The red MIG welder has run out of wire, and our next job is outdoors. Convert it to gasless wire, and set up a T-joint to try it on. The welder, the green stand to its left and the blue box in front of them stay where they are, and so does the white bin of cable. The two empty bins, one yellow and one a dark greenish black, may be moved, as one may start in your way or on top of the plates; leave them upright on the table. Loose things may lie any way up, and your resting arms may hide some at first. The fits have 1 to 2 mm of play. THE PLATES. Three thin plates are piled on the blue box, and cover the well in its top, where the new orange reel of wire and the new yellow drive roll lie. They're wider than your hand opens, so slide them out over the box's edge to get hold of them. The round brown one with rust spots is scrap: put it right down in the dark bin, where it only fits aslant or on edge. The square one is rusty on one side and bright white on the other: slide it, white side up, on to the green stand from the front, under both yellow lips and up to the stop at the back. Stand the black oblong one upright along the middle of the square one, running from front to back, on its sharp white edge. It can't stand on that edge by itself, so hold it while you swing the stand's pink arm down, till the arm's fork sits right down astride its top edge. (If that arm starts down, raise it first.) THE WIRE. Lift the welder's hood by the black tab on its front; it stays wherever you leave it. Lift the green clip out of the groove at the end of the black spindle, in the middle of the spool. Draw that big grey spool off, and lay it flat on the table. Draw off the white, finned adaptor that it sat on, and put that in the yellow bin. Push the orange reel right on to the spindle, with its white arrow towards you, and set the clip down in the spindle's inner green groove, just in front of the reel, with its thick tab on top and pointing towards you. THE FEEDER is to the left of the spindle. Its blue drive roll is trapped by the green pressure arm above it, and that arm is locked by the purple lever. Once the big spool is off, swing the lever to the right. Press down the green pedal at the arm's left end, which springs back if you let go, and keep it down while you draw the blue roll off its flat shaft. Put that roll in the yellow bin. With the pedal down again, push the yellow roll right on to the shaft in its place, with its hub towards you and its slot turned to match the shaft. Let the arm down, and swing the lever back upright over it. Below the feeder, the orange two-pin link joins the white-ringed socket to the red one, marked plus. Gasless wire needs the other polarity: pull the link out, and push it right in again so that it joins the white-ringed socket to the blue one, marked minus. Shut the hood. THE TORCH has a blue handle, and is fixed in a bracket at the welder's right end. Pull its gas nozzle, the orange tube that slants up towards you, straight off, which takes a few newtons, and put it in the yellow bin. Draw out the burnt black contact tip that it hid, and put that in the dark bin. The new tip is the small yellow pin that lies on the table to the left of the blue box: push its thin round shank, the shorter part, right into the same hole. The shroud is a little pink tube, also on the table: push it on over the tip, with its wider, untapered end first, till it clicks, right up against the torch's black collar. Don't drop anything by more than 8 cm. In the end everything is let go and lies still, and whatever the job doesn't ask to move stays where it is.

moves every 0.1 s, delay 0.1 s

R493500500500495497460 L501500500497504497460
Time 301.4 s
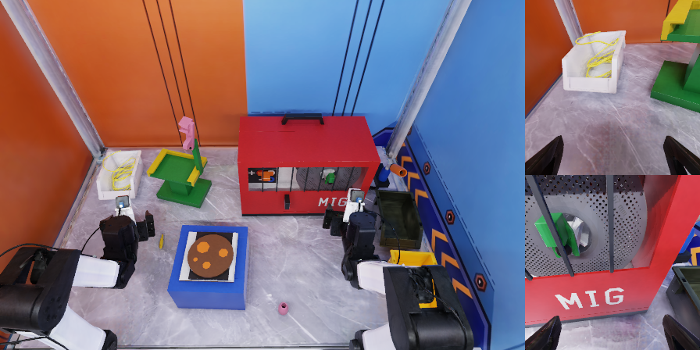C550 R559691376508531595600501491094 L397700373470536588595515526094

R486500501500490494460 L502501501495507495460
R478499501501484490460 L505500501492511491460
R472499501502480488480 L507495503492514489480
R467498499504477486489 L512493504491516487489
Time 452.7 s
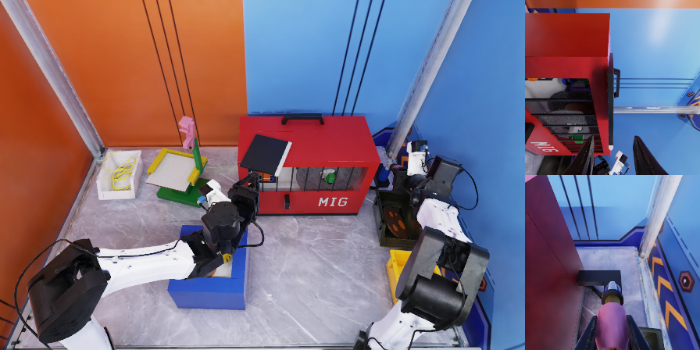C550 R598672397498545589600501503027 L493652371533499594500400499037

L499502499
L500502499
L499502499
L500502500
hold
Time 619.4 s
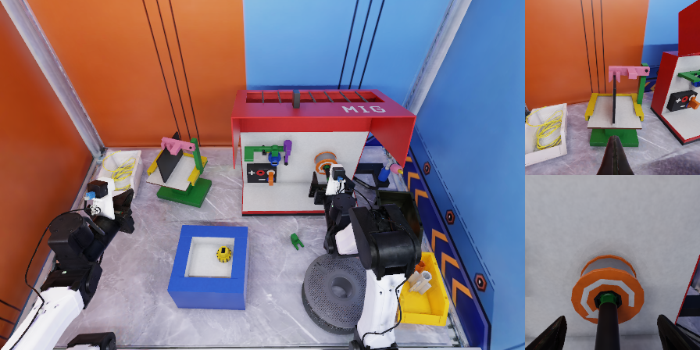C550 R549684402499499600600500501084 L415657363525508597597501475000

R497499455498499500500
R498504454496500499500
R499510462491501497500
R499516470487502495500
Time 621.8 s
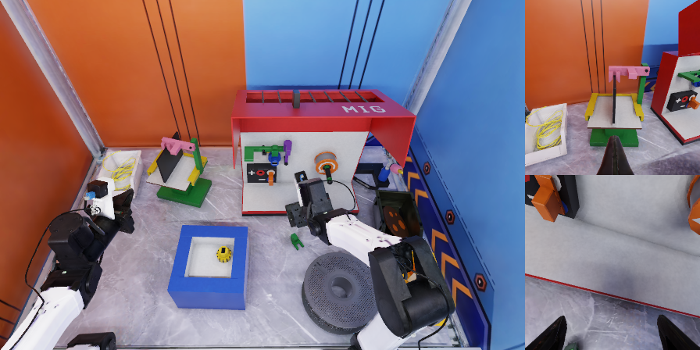C550 R530697381495570571595482524084 L415657363525508597597501475000

R491528462467493491500
R492527460466493491500
R494525460465493491500
R496524459466493491500
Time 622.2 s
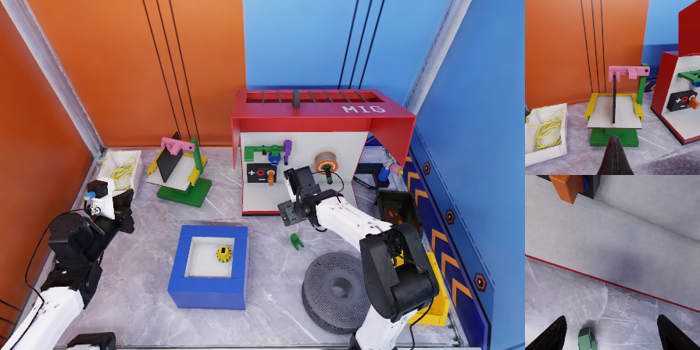C550 R525699379495583555593483533084 L415657363525508597597501475000

R500523459470494492500
R501522457470495492500
R501520458469495491500
R501517462472495492500
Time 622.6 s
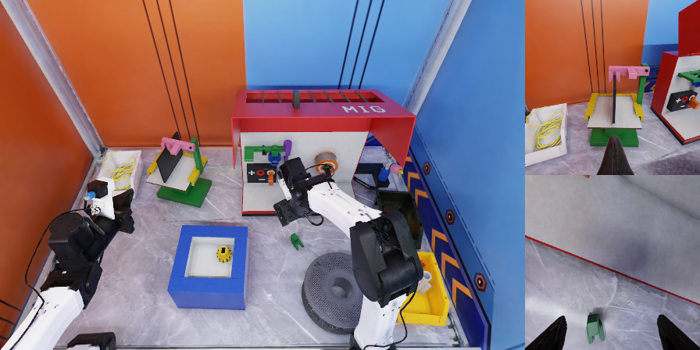C550 R522701377498593537590486541084 L415657363525508597597501475000

R503516461470495492500
R507516458467495492500
R507515459466495492500
R508515457466495492500
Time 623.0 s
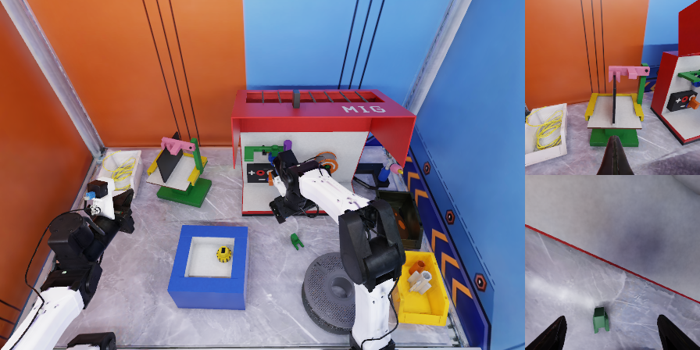C550 R519702377500597522588489546084 L415657363525508597597501475000

R510514454468496493500
R512511456471497494500
R512509458476498494500
R512507462480499495500
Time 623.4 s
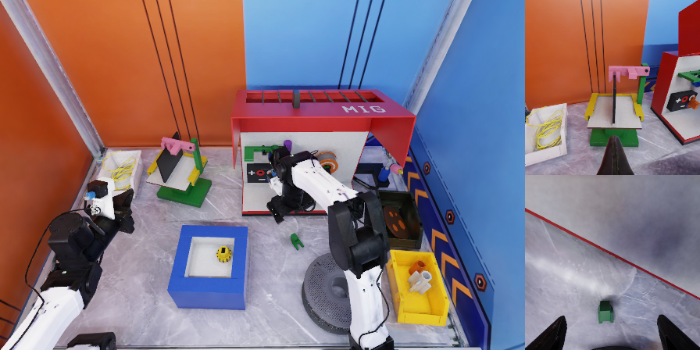C550 R518704375502600507586495551084 L415657363525508597597501475000

R511507464482499495500
R510506466484499496500
R510506468485499496500
R509506470486500496500
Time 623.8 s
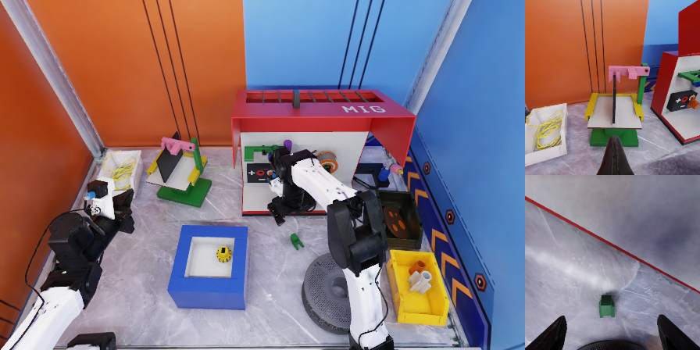C550 R519704373503600503586496552084 L415657363525508597597501475000

R509506474488500496500
R508505478490500496500
R507504483492500497500
R505502488495500498500
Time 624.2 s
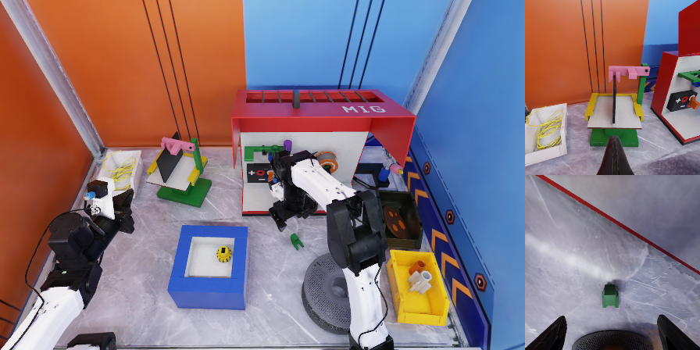C550 R521705369505600495585499552084 L415657363525508597597501475000

R502501494
R501500498
hold
hold
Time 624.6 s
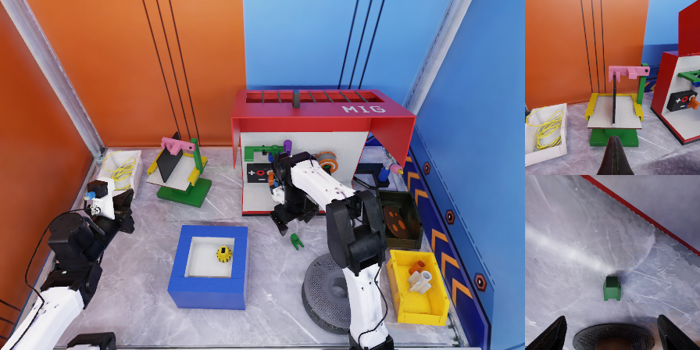C550 R522706366506599491585499552084 L415657363525508597597501475000

R499499502
R499499502
R499499502
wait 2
R499499502
hold
R500506501501500500460
R500513500501500500460
R501520498500500500472
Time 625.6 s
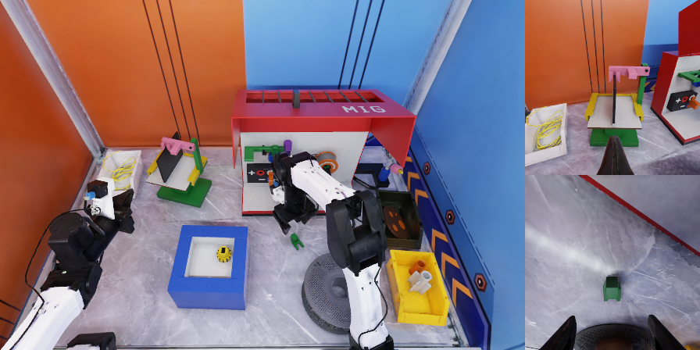C550 R522706366506599491585499552066 L415657363525508597597501475000

R502522497500500500493
R501516499
R500515501
R500514501
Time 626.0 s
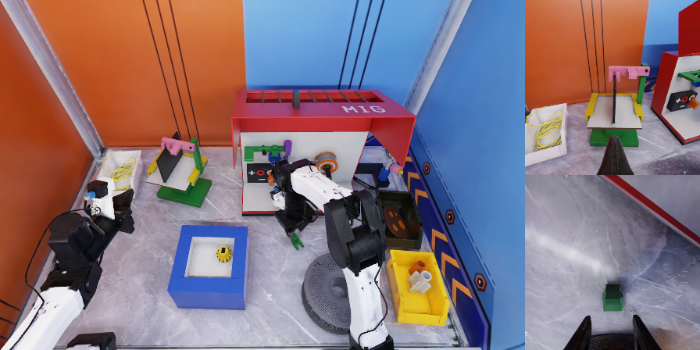C550 R522711365507599490585499552039 L415657363525508597597501475000

R501514500
R501513499
R501512499
R501513499
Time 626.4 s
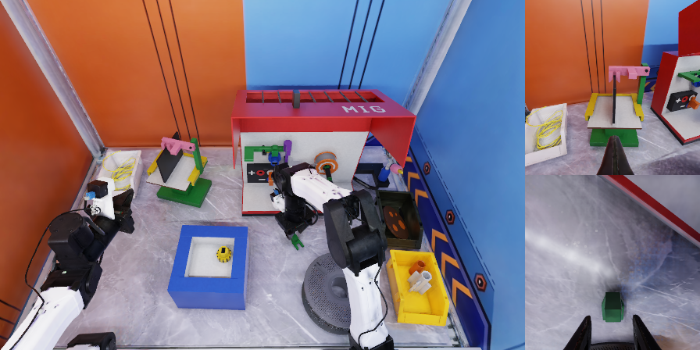C550 R522714365506599491585499552039 L415657363525508597597501475000

R501514498
R501512499
R501509499
R501507499
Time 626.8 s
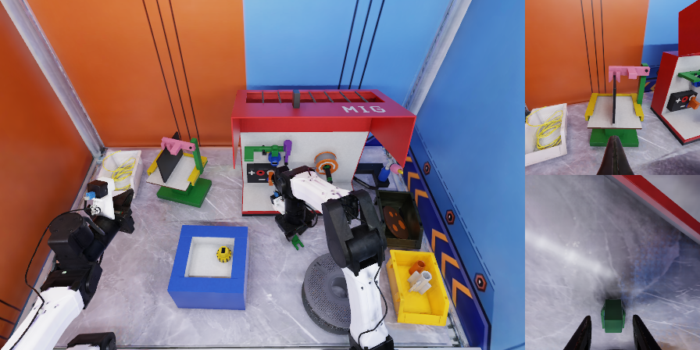C550 R522717365506599492585499552039 L415657363525508597597501475000

R501506499
R501505498
R501505498
R502504498
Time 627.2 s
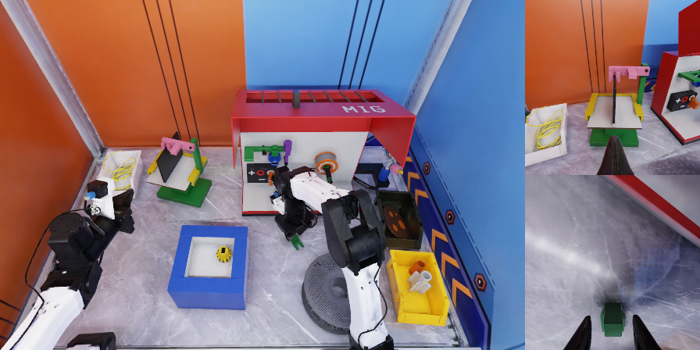C550 R522717365506600492585499552039 L415657363525508597597501475000

R501503498
hold
hold
R500500500500500500470
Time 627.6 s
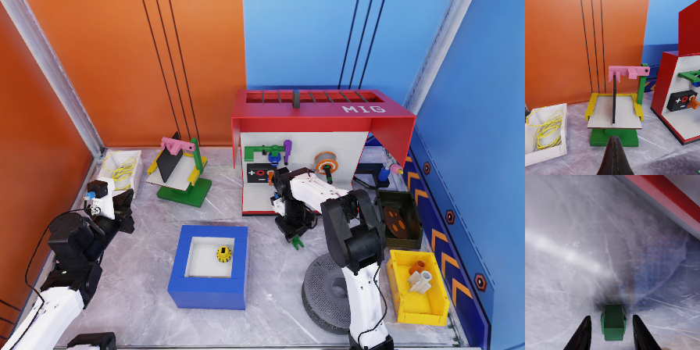C550 R522718364506599491585499552039 L415657363525508597597501475000

R500500500500500500470
R500500500500500500484
R500500500500500500494
R501500500500500500494
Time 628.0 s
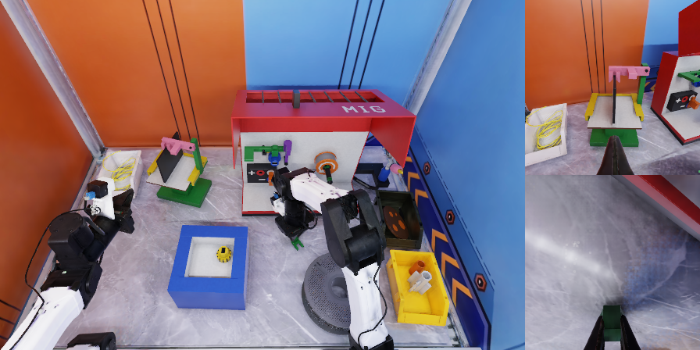C550 R522718364506599491585499552015 L415657363525508597597501475000

R501500500499500500494
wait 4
R501484500500500500490
R501469500
R502461503508502502490
R504457505517504505490
R507459505523506507490
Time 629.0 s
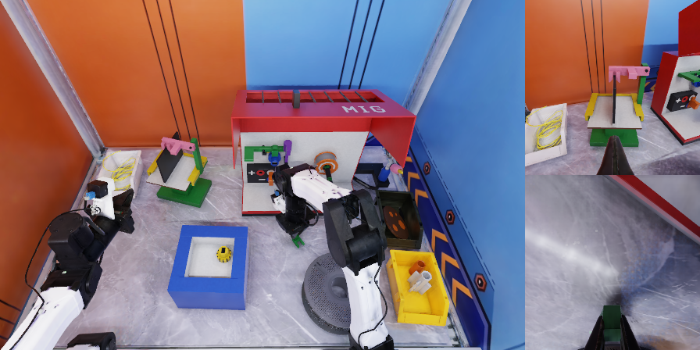C550 R523714364506599491586499552015 L415657363525508597597501475000

R508462511528507508490
R506467518531508509490
R505472521532508509490
R505471523533508509490
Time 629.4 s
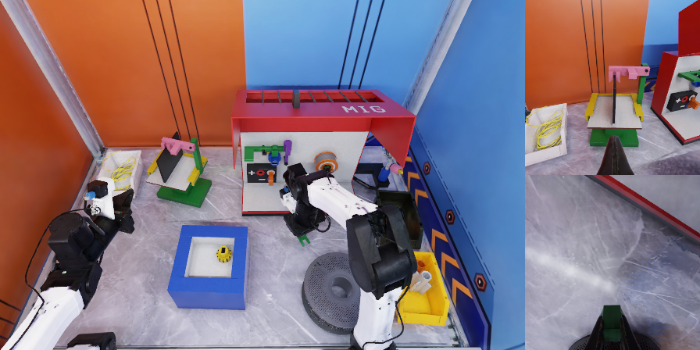C550 R527706362499600509588496547015 L415657363525508597597501475000

R505467526534509509490
R505463528535509509490
R506461528536509510490
R507459528536509510490
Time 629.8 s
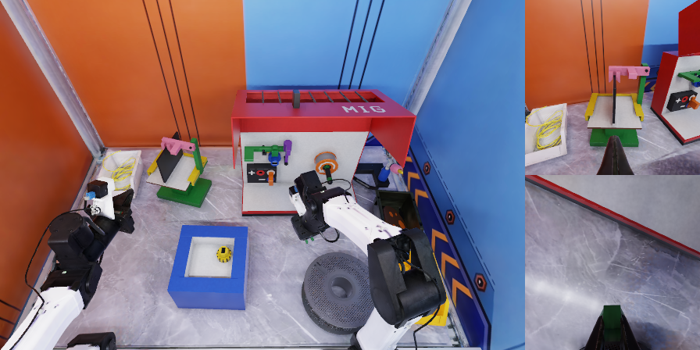C550 R530703363494595532591492540015 L415657363525508597597501475000

R508456528536510510490
R508452529537510511490
R508449529538510511490
R510446527538510511490
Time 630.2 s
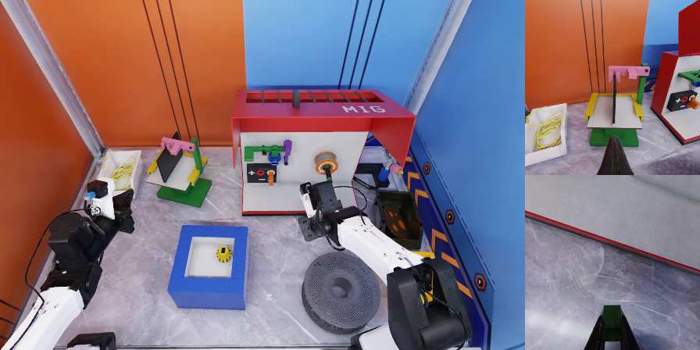C550 R534697365491584554594490532015 L415657363525508597597501475000

R510442527538510511490
R512437525539510511490
R513434523539510511490
R515431520539509511490
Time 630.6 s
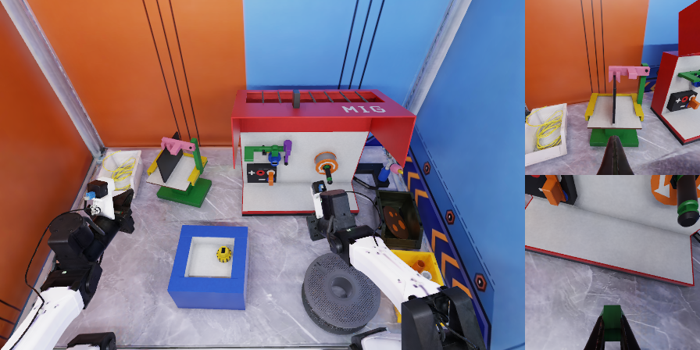C550 R538690367490568573597490522015 L415657363525508597597501475000

R516428518540509512490
R516426515540509511490
R516424511540509511490
R515425508538508510490
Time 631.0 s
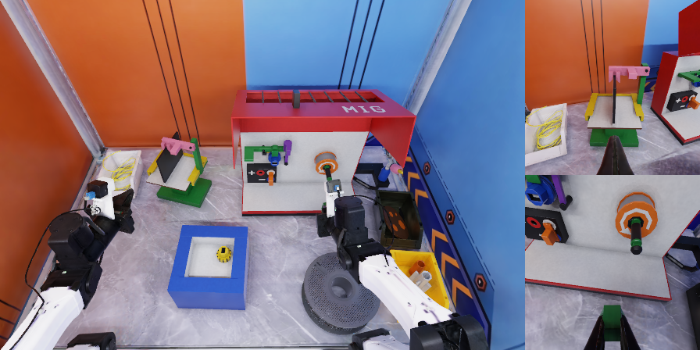C550 R543681369492548588599492513015 L415657363525508597597501475000

R515427506536508510490
R512434504531507509490
R510440502528506508490
R507449501523504507490
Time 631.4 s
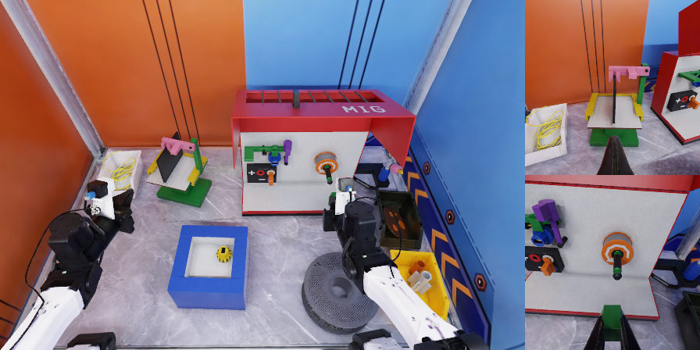C550 R547671371495529595600495507015 L415657363525508597597501475000

R505456500519503506490
R503460500517503505490
R502462500516502505490
R502463500515502505490
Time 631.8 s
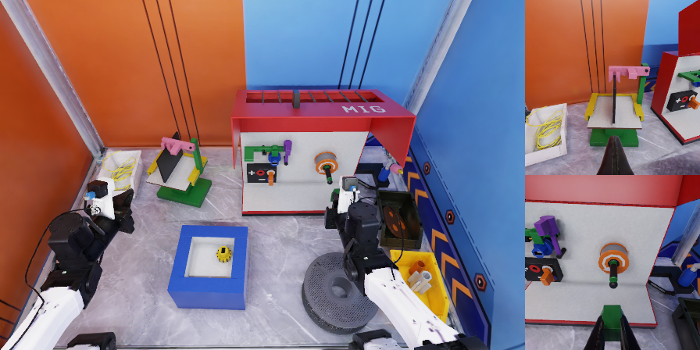C550 R548668371496524597600496505015 L415657363525508597597501475000

R502464499515502505490
R502467500514502504490
R501474500511501503490
R500484501508501502490
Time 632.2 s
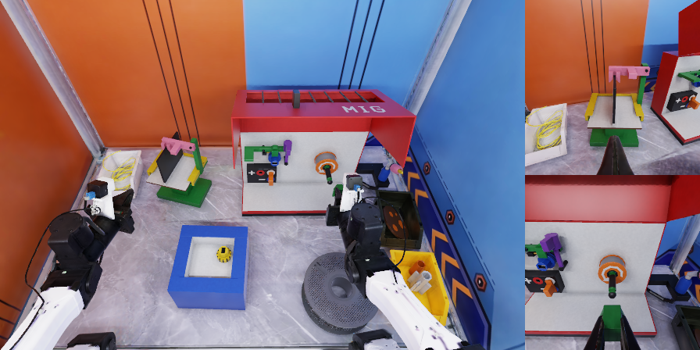C550 R549662371497516599600499503015 L415657363525508597597501475000

R499491501505500501490
R499495501
R500497501
hold
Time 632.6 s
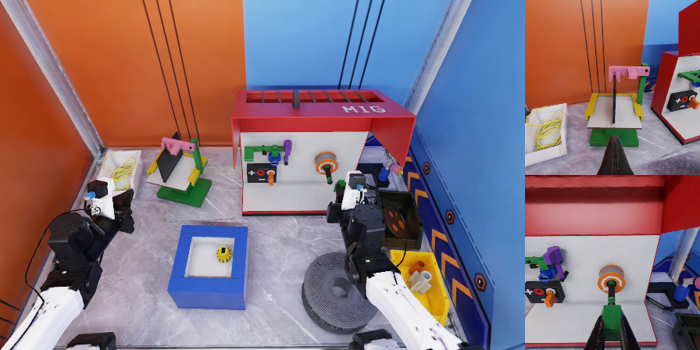C550 R549659371498510599600500502015 L415657363525508597597501475000

hold
R499502500
R499502500
R499502500
R499502500
R499502500
R499502500
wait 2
R500503506
R500503511
R500502516
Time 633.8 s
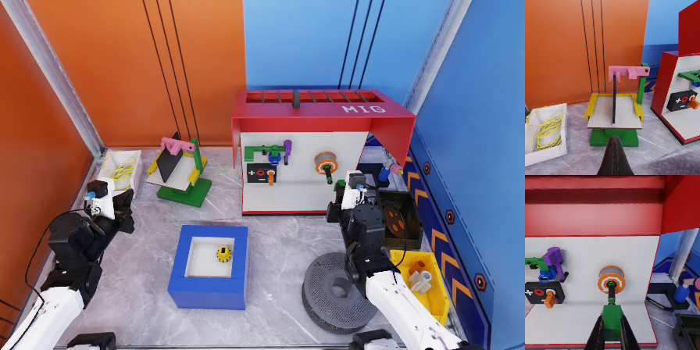C550 R549660371498512599600500502015 L415657363525508597597501475000

R500494518
R500485520505500501490
R500480521507500501490
R499479521507500501490
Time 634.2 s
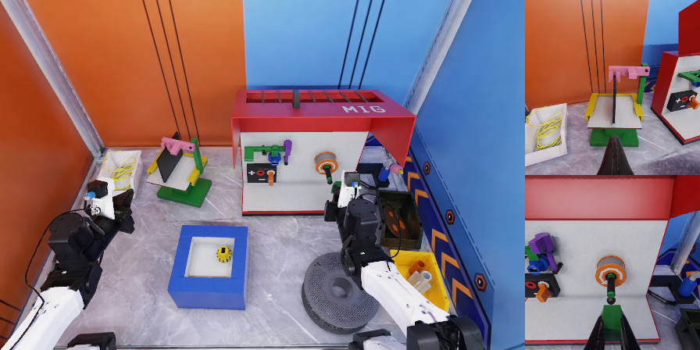C550 R549666375498517598600499502015 L415657363525508597597501475000

R500481520506500501490
R500482520506499501490
R500482520506499501490
R500484521506499501490
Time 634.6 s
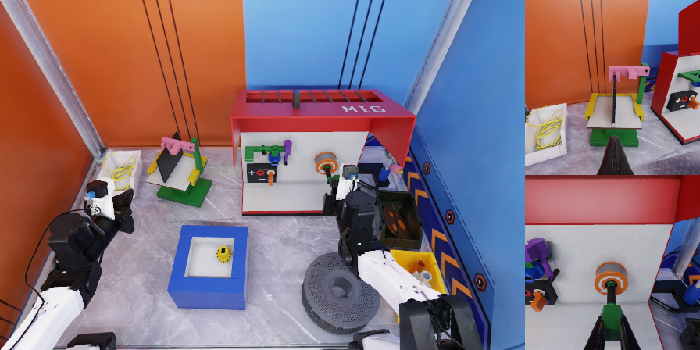C550 R549665381499516599600500502015 L415657363525508597597501475000

R499484521506499501490
R499484521506500501490
R499485521506500501490
R500485520506500501490
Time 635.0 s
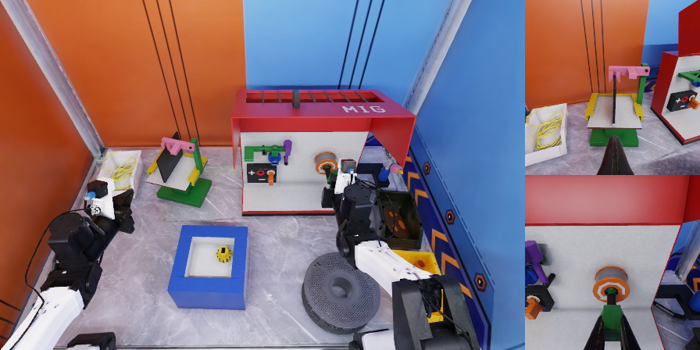C550 R548666387498517599600500502015 L415657363525508597597501475000

R500487520506500501490
R501488520506500500490
R500488521506500500490
R500486516506499501490
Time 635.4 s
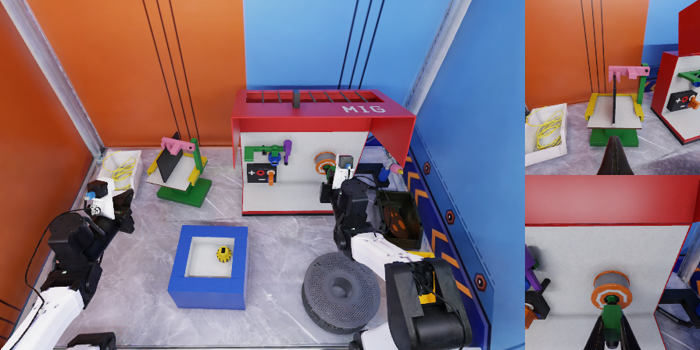C550 R548668392498516599600500502015 L415657363525508597597501475000

R500485514506499501490
R501485513506500500490
R500486515506500500490
R500487512505500500490
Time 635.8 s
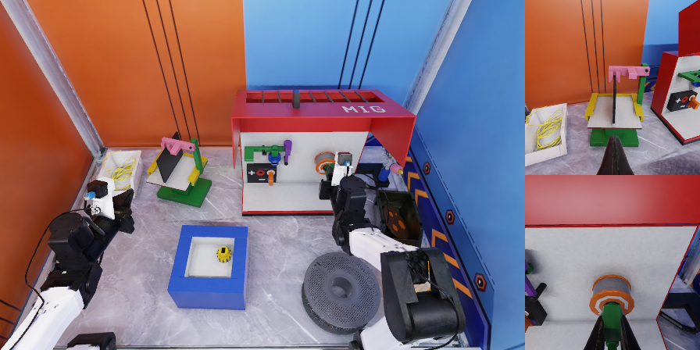C550 R548669395498515599600500502015 L415657363525508597597501475000

R501487512505500500490
R501486512505500500490
R501487514505500500490
R501488512505500500490
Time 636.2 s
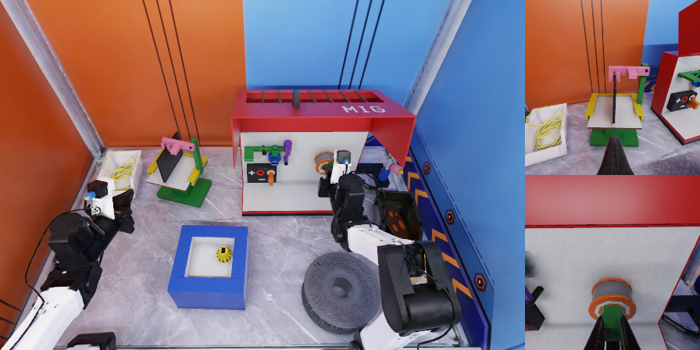C550 R548669397498515599600500502015 L415657363524508597597501475000

R501488509504500500490
R501486507505499500490
R501485506505499500490
R501486506505500500490
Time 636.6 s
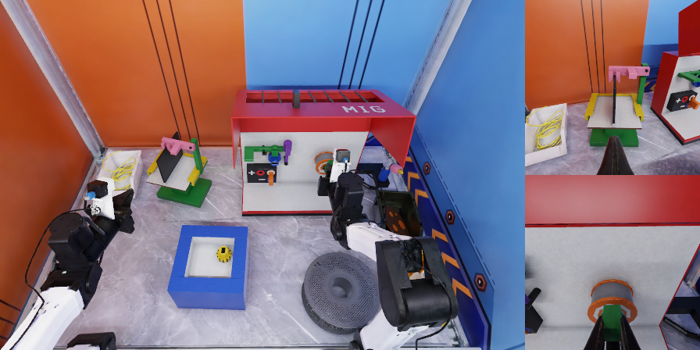C550 R548670399498515599600500502015 L415657363524508597597501475000

R500487505504500500490
R500488504504500500490
R500492502
R500497501
